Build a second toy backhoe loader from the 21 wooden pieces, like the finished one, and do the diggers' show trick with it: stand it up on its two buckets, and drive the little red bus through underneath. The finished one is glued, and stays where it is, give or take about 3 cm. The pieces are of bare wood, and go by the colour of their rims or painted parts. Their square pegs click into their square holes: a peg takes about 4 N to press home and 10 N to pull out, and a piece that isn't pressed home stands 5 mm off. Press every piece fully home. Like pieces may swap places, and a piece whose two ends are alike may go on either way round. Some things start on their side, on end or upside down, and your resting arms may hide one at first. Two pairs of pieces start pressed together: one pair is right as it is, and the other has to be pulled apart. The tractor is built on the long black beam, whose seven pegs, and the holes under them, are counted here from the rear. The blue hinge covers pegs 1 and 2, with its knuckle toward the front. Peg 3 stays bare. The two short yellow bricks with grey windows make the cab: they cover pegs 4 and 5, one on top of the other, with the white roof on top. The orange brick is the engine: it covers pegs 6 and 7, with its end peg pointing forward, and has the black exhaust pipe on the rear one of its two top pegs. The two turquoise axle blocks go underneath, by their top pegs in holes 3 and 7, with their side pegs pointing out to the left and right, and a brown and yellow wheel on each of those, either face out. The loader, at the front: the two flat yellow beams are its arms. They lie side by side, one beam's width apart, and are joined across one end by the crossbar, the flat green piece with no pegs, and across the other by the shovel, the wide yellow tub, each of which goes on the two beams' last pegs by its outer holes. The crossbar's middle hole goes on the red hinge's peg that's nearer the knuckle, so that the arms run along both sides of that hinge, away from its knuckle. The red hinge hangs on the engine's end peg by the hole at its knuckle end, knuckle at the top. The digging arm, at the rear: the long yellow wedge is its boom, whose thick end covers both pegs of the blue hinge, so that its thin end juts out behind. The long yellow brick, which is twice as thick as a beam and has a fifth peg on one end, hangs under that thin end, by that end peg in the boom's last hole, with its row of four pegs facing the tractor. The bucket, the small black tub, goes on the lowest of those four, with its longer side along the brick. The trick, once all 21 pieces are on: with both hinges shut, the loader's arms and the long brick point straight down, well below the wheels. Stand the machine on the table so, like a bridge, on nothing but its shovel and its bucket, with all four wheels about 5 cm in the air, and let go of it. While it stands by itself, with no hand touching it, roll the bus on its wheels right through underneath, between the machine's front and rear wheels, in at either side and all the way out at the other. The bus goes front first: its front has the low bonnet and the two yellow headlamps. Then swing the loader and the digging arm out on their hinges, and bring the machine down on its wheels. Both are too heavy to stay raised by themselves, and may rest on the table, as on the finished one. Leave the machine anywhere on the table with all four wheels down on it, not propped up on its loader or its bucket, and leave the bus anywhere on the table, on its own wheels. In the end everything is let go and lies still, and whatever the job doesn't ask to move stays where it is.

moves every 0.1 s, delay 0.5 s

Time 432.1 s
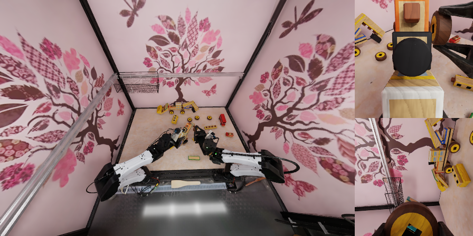C551 R538660357471504595497600495051 L509669343572529563566498425031

R501499502
hold
hold
hold
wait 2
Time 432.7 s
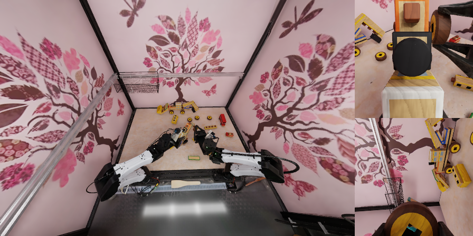C551 R538659358471504596497600495051 L509669343572529563566498425031

hold
hold
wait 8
L501500498
L502500496500502500490
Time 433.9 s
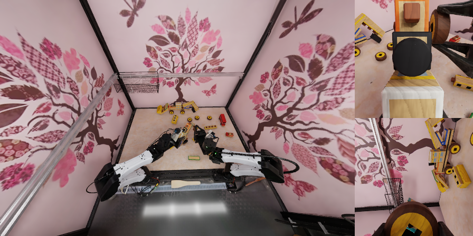C551 R538659358471504596498600495051 L508669343572529563566498425031

L502500496
L502500497
L502500496
L503500496
L503500495500502500490
L503500495
L503500495
L504500495
L504500495500502500490
L504500494
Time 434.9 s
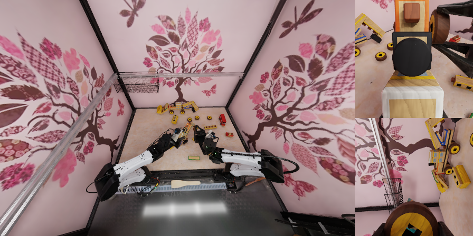C551 R538659358471504596498600495051 L509669343572529563566498425031

L504500495500503500490
L504500495500503500490
L504500495500503500490
L504500495500503500490
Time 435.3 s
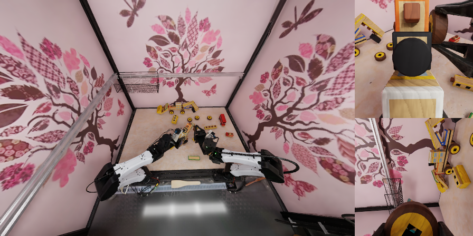C551 R538659358471504596498600495051 L509669343572529563566498425031

L504500495500503500490
L504500495500503500490
L504500495500503500490
L504500495500503500490
L504500495500503500490
L504500495500503500490
L503500495500503500490
L503500496500503500490
L503500496500503500490
L503500496500503500490
L503500496500503500490
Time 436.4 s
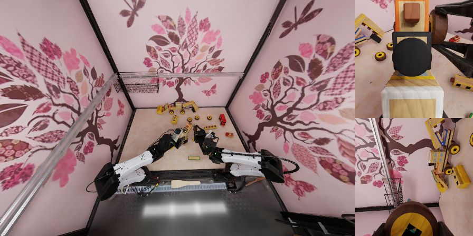C551 R538659358472504596498600495051 L509669343572529563566498425031

L503500496500503500490
L503500496500503500490
L503500496
L503500496
L498500501500501500490
L494500506500499500490
L493500506
L493500507501498500490
L493500507
L493500506501497501490
L493500506501497501490
L494501506501497500490
L495500505
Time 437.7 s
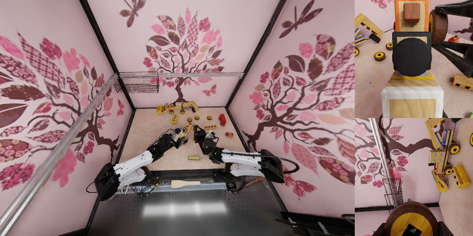C551 R538659358472504596498600495051 L509669343573529562566498425031

L496500503501498500490
L497500503
L497500502
L497501502
L497500503
L497500503
L497500503
L497500503
L497500503
L497500502
L497500502
L497501502
L497500502
L497500502
L497500502
L497501502
L497501502
L497500502
L497500502
L497501502
L497500502
L497501502
L497500502
L497500502
L497501502
L497500502
L497500502
L497500502
L497500502
L497501502
L497501502
L497501502
L497501502
R501500499499500501490 L497501502
R501501499497500503490 L497501502
R501501499495500505490 L497501502
R502500498494500506490 L498500502
R502500498493500507490 L498500502
R502501498493500507490 L498501502
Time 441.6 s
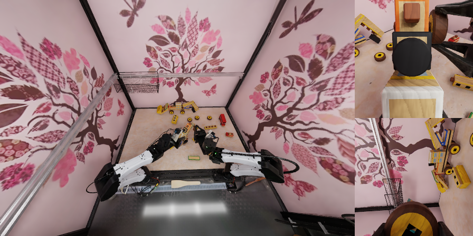C551 R538659358472504596498600495051 L509669343573529562566498424031

R502503498492500507490 L497502502
R503503498492500507490 L497503502
R503503498492499508490 L497503502
R503502498492499508490 L497503502
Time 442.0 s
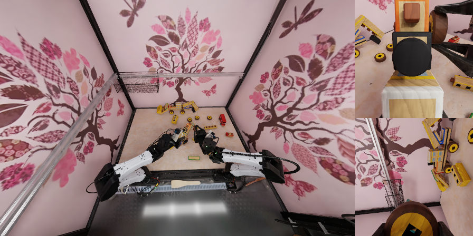C551 R538659358472507596492599491051 L509668343573527563565499424031

R502502498492499508490 L497504502
R502501497492499508490 L496504503
R502501497492499508490 L496504503
R502501497492499508490 L496504503
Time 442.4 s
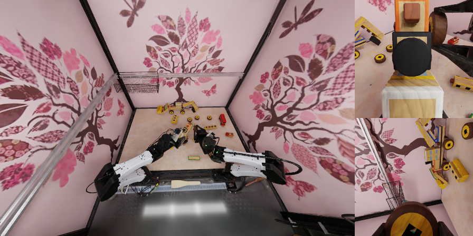C551 R538660358471511595485598484051 L509668343573527563565499424031

R502501498495499505490 L496505503498498501490
R502501498497500503490 L496505503498498501490
R501500498 L496505503498498501490
R501498498 L496505503498498501490
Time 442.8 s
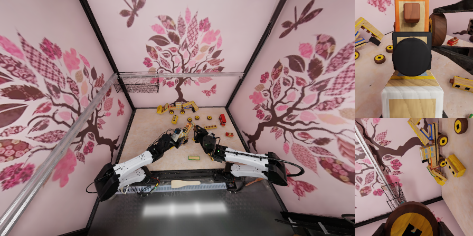C551 R539660357470516594478595477051 L509668343573527562565499424031

R501498498 L496504503498498501490
R501498498 L496505503498498501490
R501498498 L496504503498498501490
R501498498 L496505503498498501490
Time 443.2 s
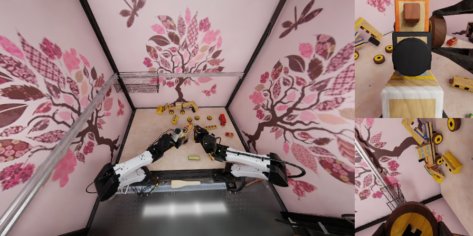C551 R539661357469519593475593473051 L509668343574527562565499424031

R501498498 L496505503498498501490
R501497499 L496505503498498501490
R501497499 L496505504498497501490
R501497500 L495505504498497502490
L495504504498497501490
L495504504498497501490
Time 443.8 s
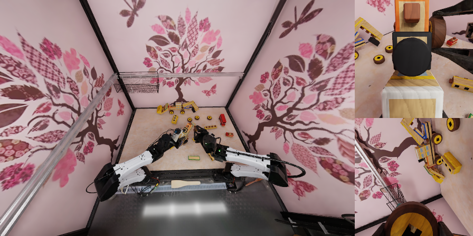C551 R539662357469519593475593473051 L509668343574527562565499424031

R500498499 L495505504498497502490
R500498499 L495505504498497502490
L495505504498497502490
L495505504498497502490
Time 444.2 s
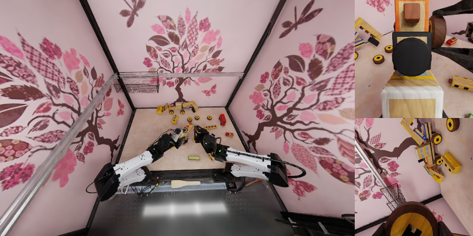C551 R539661357469519593475593473051 L510668342574527562564499423031

L495505504498497501490
L496504503498497501490
L497504502498498501490
L497504502498498501490
L496504503498498501490
L497504503498498501490
L497504502498498501490
L497504502498498501490
L497504502498498501490
L497504502498498501490
L497504502498498501490
L497504502
L498503502
L498502502
L498501502
L499501502
L499501502
L499501502
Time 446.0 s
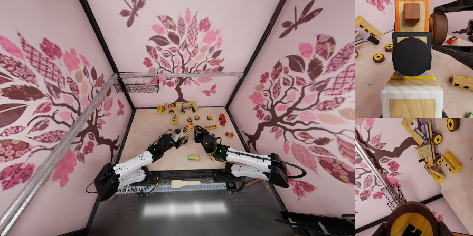C551 R539661357469519593475593473051 L509668342574528562565499424031

L499501502
L499501502
L499501501
hold
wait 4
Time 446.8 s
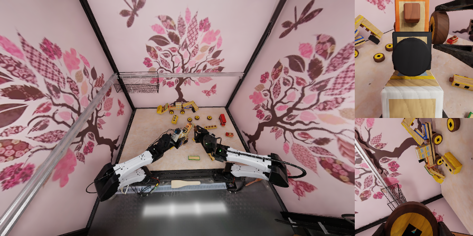C551 R540661357469519593475593473051 L509669342573528562565499424031

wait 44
R502500497
R503500493500499500490
R505501492501499499490 L500498500499500502490
R505505491501499496490 L499497500498500503490
R504510494503500491490 L498492499496500506490
R501511496505500488490 L498486498494500507490
R500509498509501485490 L497481497492500510490
R499507499511501484490 L496482496490500513490
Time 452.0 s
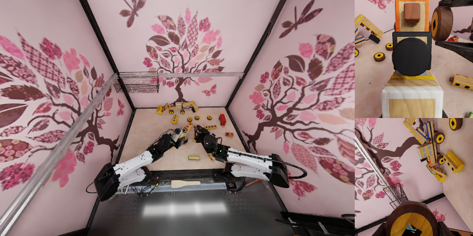C551 R540658356468516593472592475051 L509669343573529562565498424031

R499506500513501482490 L495487495487500516490
R498504500514501482490 L494493494484501519490
R498502500515500482490 L493499493483501520490
R498500500515500483490 L492500492482501520490
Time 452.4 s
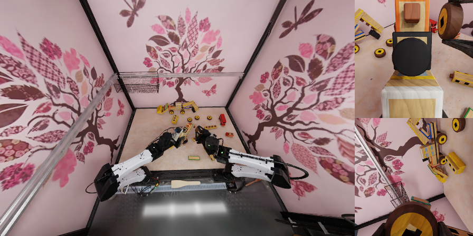C551 R541659355469514594478595479051 L509665343571535561566498425031

R498499499514500484490 L491502492483500519490
R498499499513500486490 L490503492484500518490
R498499498511500488490 L490506492487500515490
R498501498508499490490 L489508491489500513490
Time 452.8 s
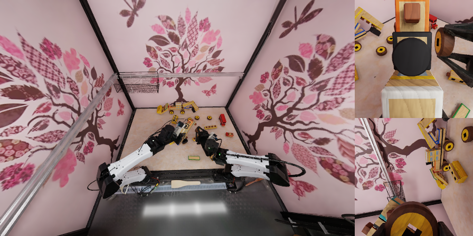C551 R541660355472506596493599491051 L509656344566549557566498425031

R497501499505499493490 L490510491492501510490
R497503501503499495490 L491509492494501507490
R495506502501499495490 L493507493496501505490
R495508503500499496490 L495505495497501504490
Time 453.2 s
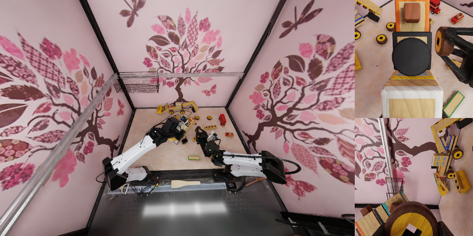C551 R541659355473498596505600504051 L510652344558564550567497426031

R494507503500499496490 L496503495498501503490
R494506503500499497490 L497502496499501503490
R495505503500499497490 L497502496
R496503502 L497502496
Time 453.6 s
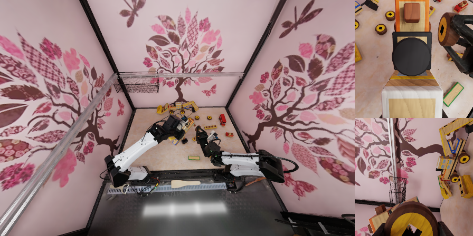C551 R541657355473494596507599509051 L508653343554570547567497426031

R496502502 L497502496
R496502502 L498502495498501502490
R496502502 L498502495498501502490
R496502502500499497490 L497502495
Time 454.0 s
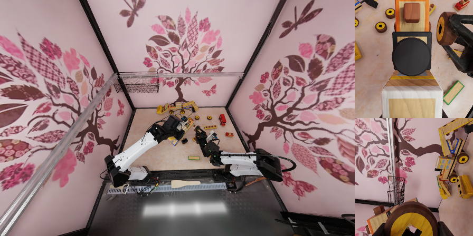C551 R540658356473494596508599508051 L508653343554570546567497426031

R496503502500499497490 L497502496
R497502502 L497502496
R497500502 L497502496
R497500501 L497502496
R497500501 L497502496
R497500501 L498502496
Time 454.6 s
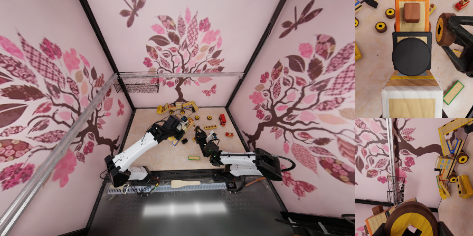C551 R540659356473494596509599508051 L508653343554570546567497426031

R497500501 L498501497
R497500501 L499501498
R497500501
R497500501
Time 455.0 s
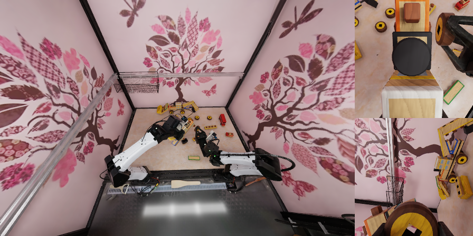C551 R540659356473495596510599508051 L508653343553571546568497426031

R497500501
R497500500
R498500500
hold
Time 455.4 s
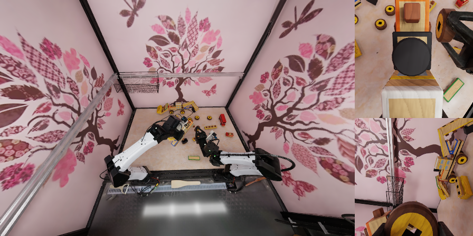C551 R540659356473495596510599508051 L507654342553572545568497426031

hold
R497500500501500499490
R495499501502500497490
R495499501503500497490
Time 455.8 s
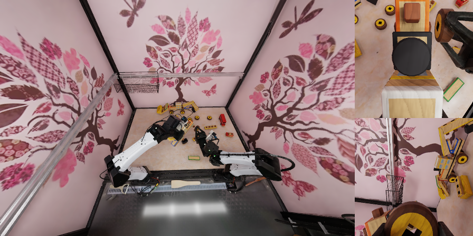C551 R540659356472495596511599509051 L507654342552572545567497426031

R496496501503499497490
R497495500504499498490
R497495500503499499490
R498496501503500499490
R498496501503500499490
R499496500
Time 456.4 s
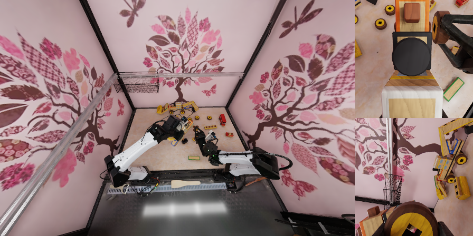C551 R538659357472495596515598510051 L507654342552572545567497426031

R499496500
R500497500
R500498500
hold
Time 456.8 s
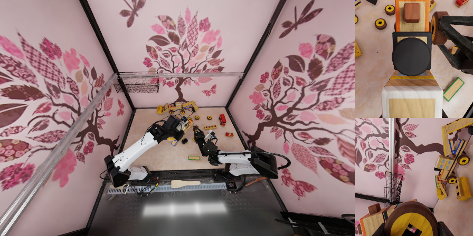C551 R537659357471493596517598512051 L507654342552572545567497426031

hold
hold
hold
hold
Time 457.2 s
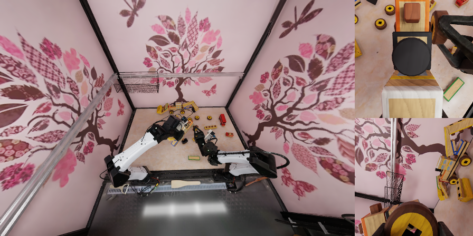C551 R537658357471492595517598514051 L507654342552572545567497426031

hold
hold
R500500499501500498490
R500500499503500496490
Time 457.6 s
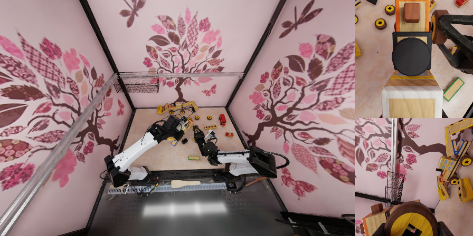C551 R537658357471491595517598514051 L507654342552572545567497426031

R500501499503500496490
R501502499503500496490
R502502499503500496490
R503503499503500495490
R502505498502500496490
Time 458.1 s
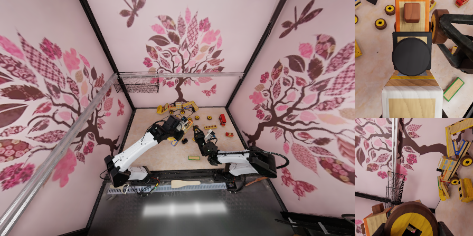C551 R537657357471490595518597515051 L507654342552572545567497426031

R502507498501500496490
R502508498
R502508498
R502509498
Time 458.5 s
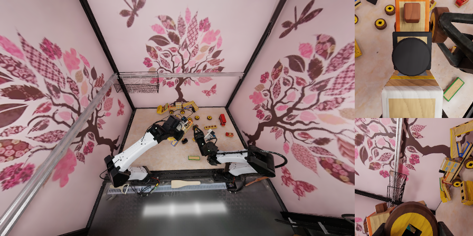C551 R537656357471487595520596519051 L507654342553572545567497426031

R502509498
R502509498
R502509498
R502509498
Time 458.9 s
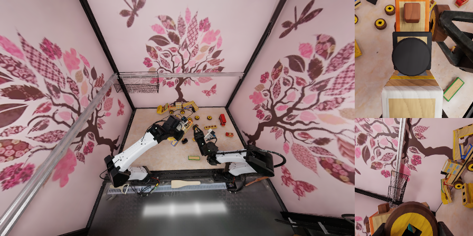C551 R537655357471486595521596521051 L507654342553572545567497426031

R502509498
R502509498
R502509498
R502508498
R501504499
R500502499
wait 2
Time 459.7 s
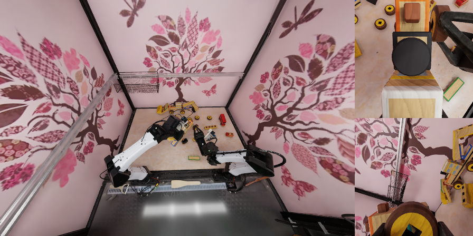C551 R537657357471487595522595520051 L507654342553572545567497426031

R499501498498499502490
R498501498497499503490
R498501497496499504490
R500500498495500505490
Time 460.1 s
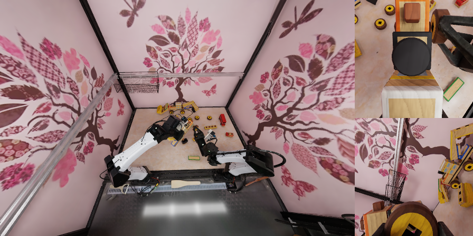C551 R537657357471487595523595520051 L507654342553572545567497426031

R500498498496500506490
R500497498496500506490
R499497498496500505490
R499495498496501505490
R499494499497501505490
R499493499498501505490
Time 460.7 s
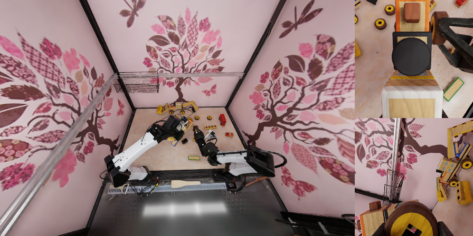C551 R537659357470490595521596517051 L507654342553572545567497426031

R499492500499501504490
R499491500500501504490
R499490499500501504490
R499490499500501504490
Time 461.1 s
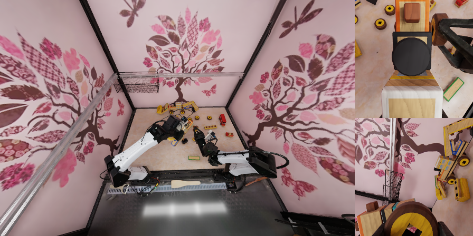C551 R538660357470492595519597514051 L507654342553572545567497426031

R500490499500501504490
R499490499500501504490
R499489499501501504490
R499490500500501504490
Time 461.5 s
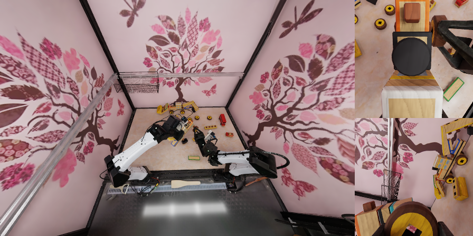C551 R537661357470494595519597512051 L507654342553572545567497426031

R499490500500501504490
R499490499500501504490
R499489499501501504490
R499489499501501504490
R499489499501501504490
R499489499501501504490
R499489499501501504490
R500490500501501504490
R501492500500501503490
R501496500
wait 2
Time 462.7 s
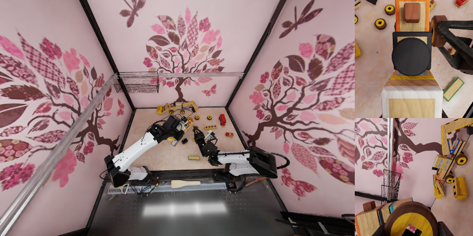C551 R537660356470494595519597512051 L507654342553572545567497426031

hold
hold
hold
hold
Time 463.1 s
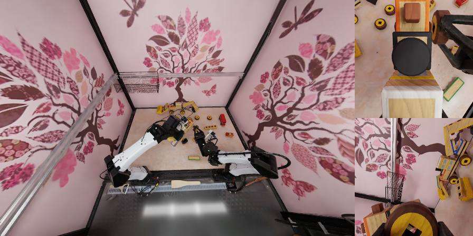C551 R538658356471492595516598513051 L507654342553572545567497426031

hold
hold
L502500498500501500490
L503500497
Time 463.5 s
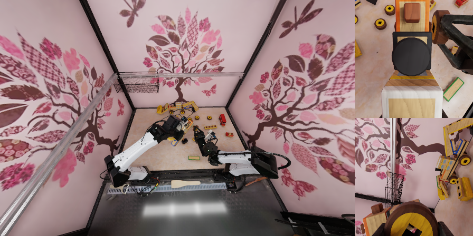C551 R537658356471493596516598512051 L507654342553572545567497426031

L503500497500502500490
L503500497
L504500496
L504500496
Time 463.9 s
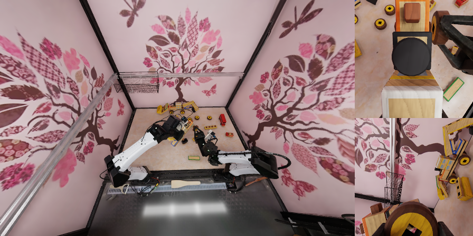C551 R537658356471493596516598512051 L507654342553572545567497426031

L504500495500502500490
L504500496
L504500496500502500490
L505500495
L505500494
L506500494500503500490
L505500495
L503500497
L503500497
L503500497
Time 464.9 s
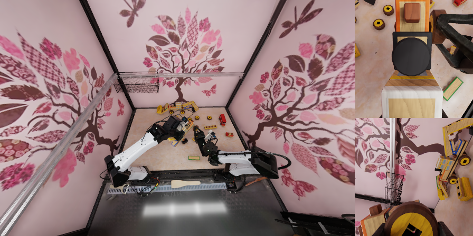C551 R538658356472493596516598512051 L508654341553572544566498425031

L503500497
L503500497
L503500497
L503500497
L503500497
L503500498
L502500498
L502500498
L502500498
